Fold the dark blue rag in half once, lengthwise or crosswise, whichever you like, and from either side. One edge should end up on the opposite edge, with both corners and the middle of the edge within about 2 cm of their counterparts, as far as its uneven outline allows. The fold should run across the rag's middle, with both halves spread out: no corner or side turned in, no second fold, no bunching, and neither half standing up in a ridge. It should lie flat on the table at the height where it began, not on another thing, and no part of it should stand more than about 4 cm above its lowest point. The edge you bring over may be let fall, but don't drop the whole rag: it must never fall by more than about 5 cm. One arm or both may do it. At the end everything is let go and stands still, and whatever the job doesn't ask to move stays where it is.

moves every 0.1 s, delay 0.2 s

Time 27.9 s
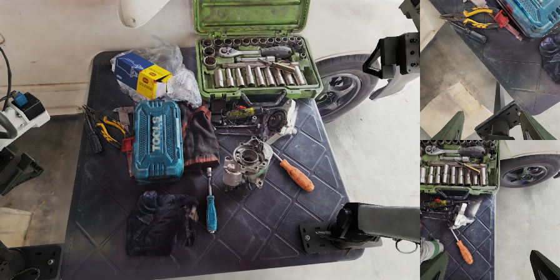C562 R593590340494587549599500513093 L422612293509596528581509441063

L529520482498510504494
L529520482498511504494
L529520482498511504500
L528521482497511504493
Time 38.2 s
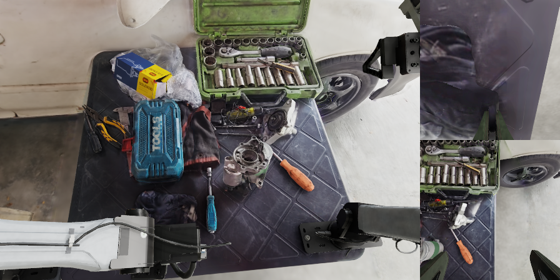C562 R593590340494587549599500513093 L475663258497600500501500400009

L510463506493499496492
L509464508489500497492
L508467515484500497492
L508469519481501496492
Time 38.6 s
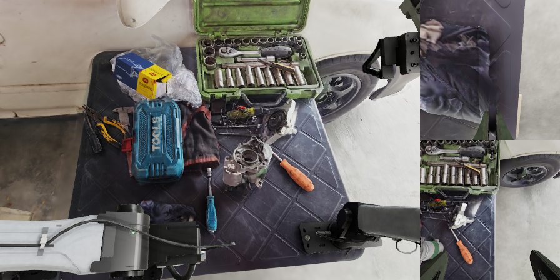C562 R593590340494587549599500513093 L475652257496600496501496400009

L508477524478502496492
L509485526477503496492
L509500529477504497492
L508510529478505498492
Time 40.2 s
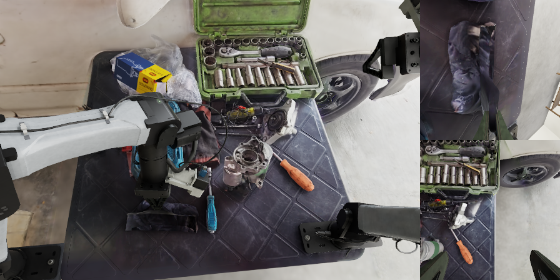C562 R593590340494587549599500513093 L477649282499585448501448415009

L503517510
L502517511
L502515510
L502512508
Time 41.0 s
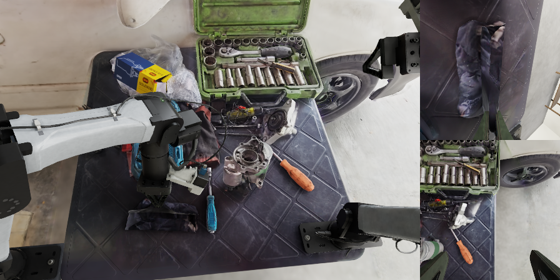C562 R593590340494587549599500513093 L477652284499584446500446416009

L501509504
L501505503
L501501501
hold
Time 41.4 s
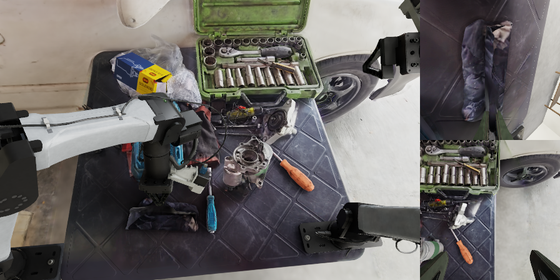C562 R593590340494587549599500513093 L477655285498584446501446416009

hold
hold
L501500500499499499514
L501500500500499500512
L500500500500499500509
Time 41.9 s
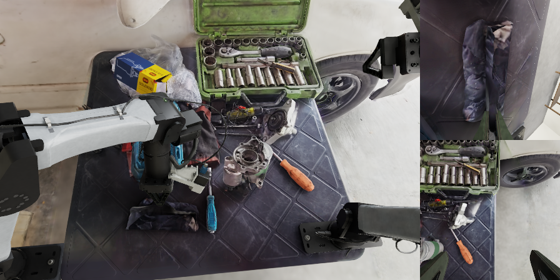C562 R593590340494587549599500513093 L477655285499584445500445416010

hold
hold
hold
L497480502506500501506
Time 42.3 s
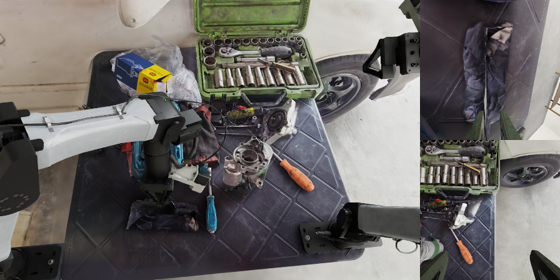C562 R593590340494587549599500513093 L478655286500584445500445416020

L495459505513500501506
L489441506520500500520
L486430508525500497517
L477430503527501498525
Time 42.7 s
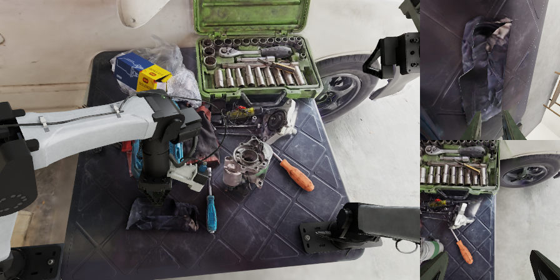C562 R593590340494587549599500513093 L476651286498585448502448415030

L470438500526501500518
L475460501519500502508
L484480502512500502500
L491494503507500503500
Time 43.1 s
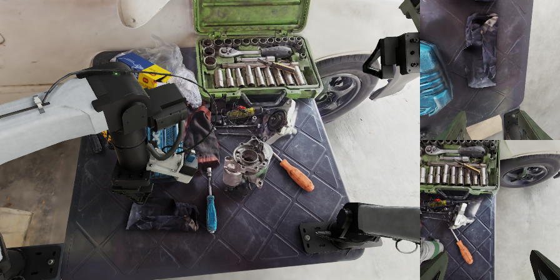C562 R593590340494587549599500513093 L471629287502595469500469405060

L493497501505500503500
L494497500504500502500
L494497499503500502500
L495497498
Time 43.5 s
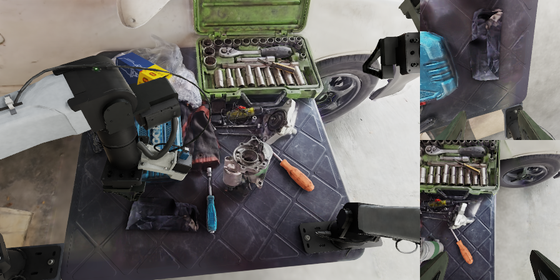C562 R593590340494587549599500513093 L469627288501597475501475403060

L496496498
L496497498
L498499499
hold
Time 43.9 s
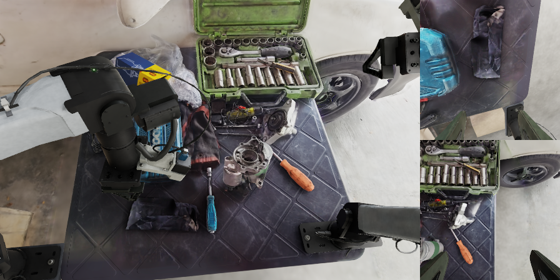C562 R593590340494587549599500513093 L468626288500597477501477403060

hold
hold
hold
hold
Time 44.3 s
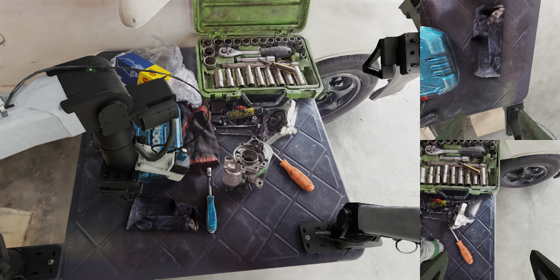C562 R593590340494587549599500513093 L468626287500597477501477403060

hold
hold
hold
hold
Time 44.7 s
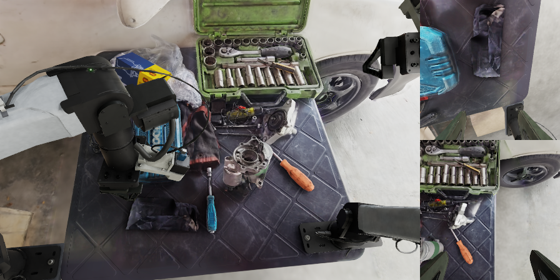C562 R593590340494587549599500513093 L467626287500597477501477403060

hold
hold
hold
hold
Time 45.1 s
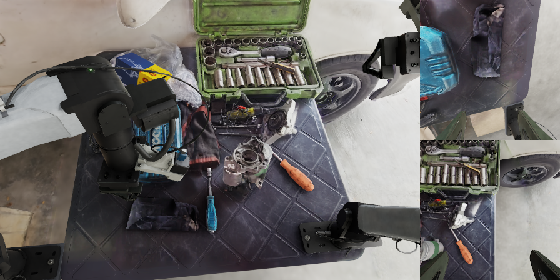C562 R593590340494587549599500513093 L467626287500597477501477403060

done
